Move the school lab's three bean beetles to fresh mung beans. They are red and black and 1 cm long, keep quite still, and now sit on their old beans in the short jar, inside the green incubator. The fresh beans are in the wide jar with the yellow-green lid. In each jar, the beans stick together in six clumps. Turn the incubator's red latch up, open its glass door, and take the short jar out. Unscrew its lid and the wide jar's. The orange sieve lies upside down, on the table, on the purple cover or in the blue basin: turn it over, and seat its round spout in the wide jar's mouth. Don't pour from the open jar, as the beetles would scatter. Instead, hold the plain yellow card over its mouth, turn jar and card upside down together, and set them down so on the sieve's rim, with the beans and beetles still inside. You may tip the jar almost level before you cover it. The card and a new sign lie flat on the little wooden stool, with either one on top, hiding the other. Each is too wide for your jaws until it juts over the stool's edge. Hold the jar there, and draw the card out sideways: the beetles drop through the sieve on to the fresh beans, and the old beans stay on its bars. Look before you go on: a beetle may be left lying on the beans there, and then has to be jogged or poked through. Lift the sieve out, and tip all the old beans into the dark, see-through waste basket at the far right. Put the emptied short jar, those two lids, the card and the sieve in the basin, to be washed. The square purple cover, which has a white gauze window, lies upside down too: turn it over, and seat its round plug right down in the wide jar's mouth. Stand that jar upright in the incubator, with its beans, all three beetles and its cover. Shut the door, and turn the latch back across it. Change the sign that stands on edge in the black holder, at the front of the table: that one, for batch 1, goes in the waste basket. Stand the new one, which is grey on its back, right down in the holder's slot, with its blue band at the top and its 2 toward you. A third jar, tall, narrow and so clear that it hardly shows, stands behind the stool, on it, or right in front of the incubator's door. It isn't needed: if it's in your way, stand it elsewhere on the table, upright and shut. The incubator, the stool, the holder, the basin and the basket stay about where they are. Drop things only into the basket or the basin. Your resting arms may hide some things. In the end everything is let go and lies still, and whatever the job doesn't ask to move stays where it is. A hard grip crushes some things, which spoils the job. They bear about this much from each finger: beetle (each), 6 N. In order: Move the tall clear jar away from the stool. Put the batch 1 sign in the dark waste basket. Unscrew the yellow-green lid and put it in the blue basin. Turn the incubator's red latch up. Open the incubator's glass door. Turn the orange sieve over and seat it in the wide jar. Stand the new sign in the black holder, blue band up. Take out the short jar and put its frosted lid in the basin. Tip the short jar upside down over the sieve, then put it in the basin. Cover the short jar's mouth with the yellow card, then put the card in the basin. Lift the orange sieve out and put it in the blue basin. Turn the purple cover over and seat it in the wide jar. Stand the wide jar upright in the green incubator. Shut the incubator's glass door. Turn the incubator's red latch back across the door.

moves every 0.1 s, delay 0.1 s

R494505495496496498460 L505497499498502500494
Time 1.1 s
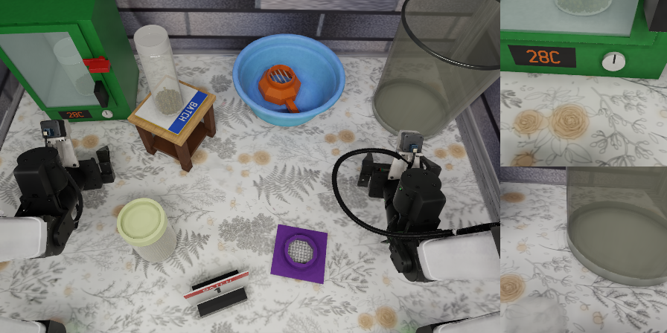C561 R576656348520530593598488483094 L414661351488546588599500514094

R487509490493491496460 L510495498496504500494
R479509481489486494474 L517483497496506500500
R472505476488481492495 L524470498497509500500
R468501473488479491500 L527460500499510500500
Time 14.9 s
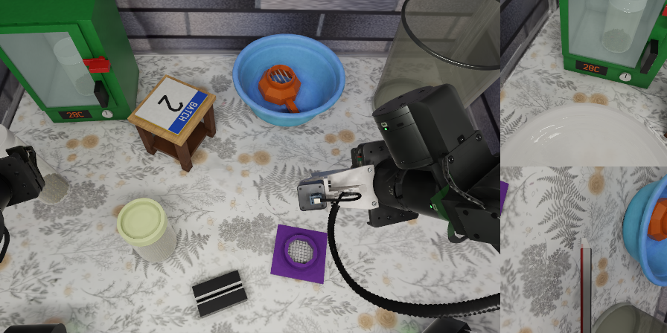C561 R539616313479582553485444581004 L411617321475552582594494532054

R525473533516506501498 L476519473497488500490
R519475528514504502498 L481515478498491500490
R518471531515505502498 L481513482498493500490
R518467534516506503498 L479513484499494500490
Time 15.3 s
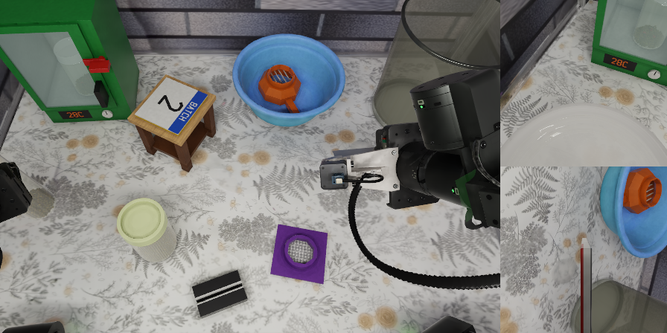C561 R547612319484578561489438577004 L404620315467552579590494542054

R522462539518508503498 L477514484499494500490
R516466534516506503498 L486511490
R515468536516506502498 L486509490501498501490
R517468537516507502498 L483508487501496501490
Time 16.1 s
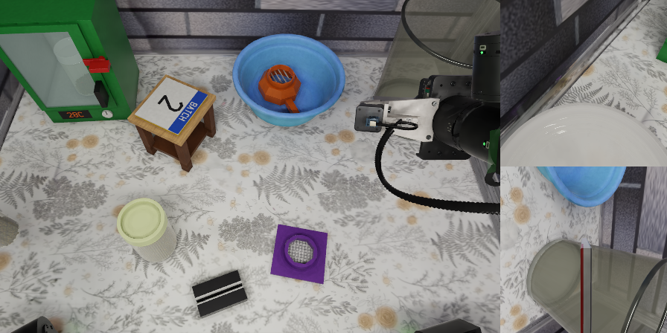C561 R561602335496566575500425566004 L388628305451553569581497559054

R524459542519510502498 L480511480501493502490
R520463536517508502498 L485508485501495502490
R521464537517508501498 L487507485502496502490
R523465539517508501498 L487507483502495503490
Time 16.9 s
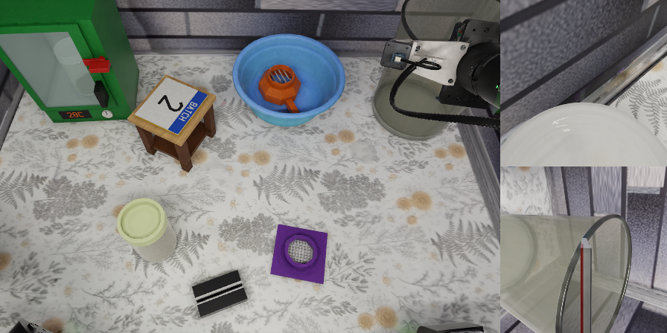C561 R574593353509554584510416553004 L375635290437552557566499575054

R529475546513509500498 L488509479502494504490
R524478539512507500498 L490507483501495503490
R525480538511507499498 L494507490501498503490
R526480538511507498498 L497507495502499503490
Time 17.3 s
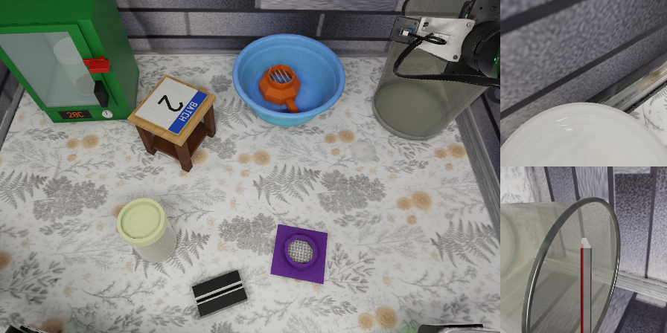C561 R580593363514551585513414550004 L371639283430552550558500581054

R531480544511508498498 L497510493502498503490
R526482537511506498498 L497507494502498503490
R525484534510506498498 L498505497
R523483531510505498498 L500504501502501502490
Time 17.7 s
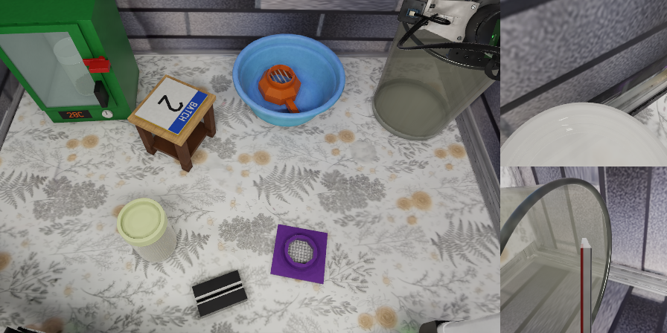C561 R587595373521550584515414548004 L370643280428551548556501583054

R523480532511505498498 L501505502
R522482530510505498498 L501505502
R519484525509505498498 L501504502
R515482520509504498498 L501502502
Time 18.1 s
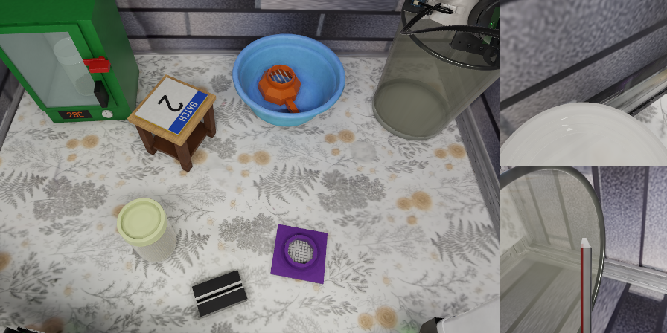C561 R592595380524549584516413547004 L370645280428551548556501583054

R513484517509503499498 L501501502
R512485516508503499498 L501500502501501501490
R511488517508502500498 L502501502
R510489517507502500498 L502501501
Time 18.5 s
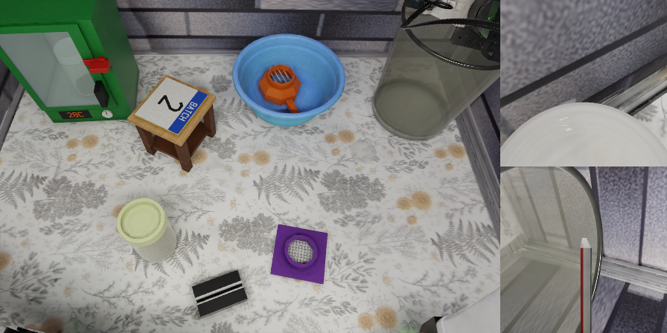C561 R593596383526549583516413546004 L370646280428550548556501583054

R510491516507502500498 L502502500501500500490
R509490516507502500498 L502503500
R509489514507502500498 L502502501
R509486513508502500498 L502502501
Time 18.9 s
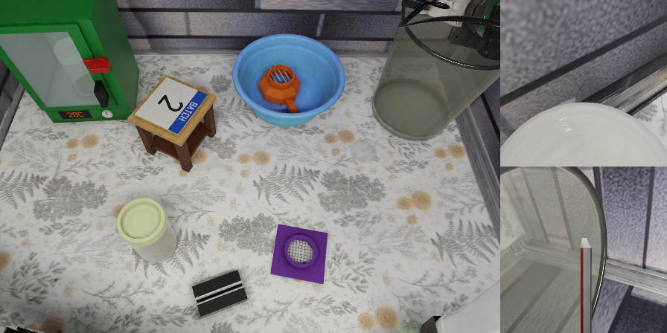C561 R593598384526550583516413547004 L370646280428551548556501583054

R509485511508502500498 L502501501
R509484510508502500498
R509484510508502500498
R509484510508502500498
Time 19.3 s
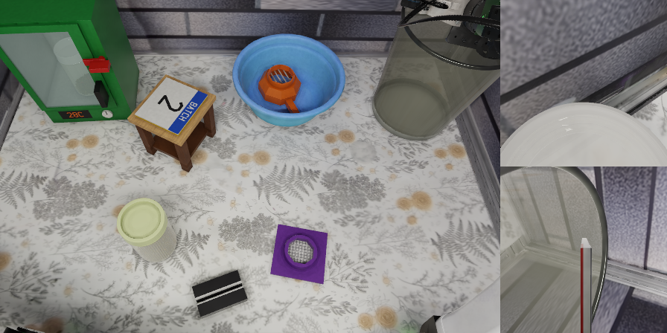C561 R594598385526550583516413547004 L370647280428550548556501583054

R507486509507502500498
R504489507506501500498
R501493504504501500498
R500496502
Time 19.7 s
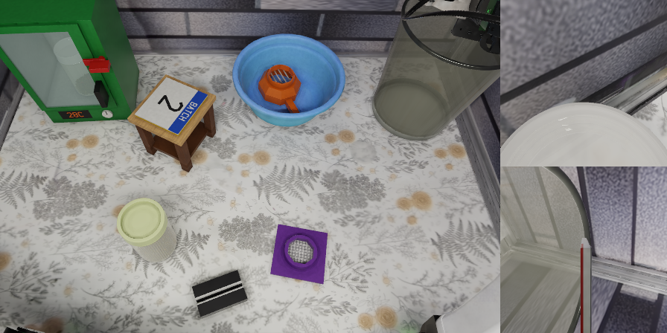C561 R596595387527546585516411543004 L370647280428550548556501583054

hold
hold
R500502499
R500502499
